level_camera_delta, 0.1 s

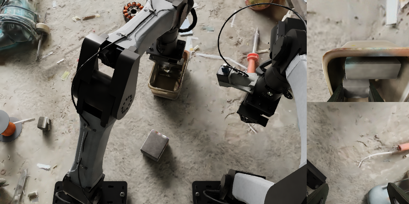R 245 575 216, 0 100 -1, 50 1 87, 89. L 29 656 389, 1 100 -1, 96 -1 -28, 35. Camera 724, -1 93 36, 100 1 0

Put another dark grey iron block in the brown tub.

R500500500500500500501 L500500500500500500465
